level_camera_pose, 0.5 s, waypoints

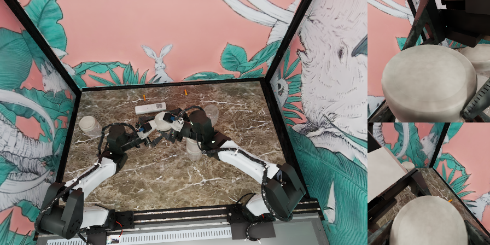R -91 713 408, -85 26 46, 39 -28 88, 83. L -115 757 415, 83 11 55, 50 31 -81, 82. Camera 992, -2 87 49, 100 2 0
R477678352415526546539472588083 L471689354583511555550531419082

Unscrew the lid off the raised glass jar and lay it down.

R477679351408534520510472595065 L471689353593520529522531408066
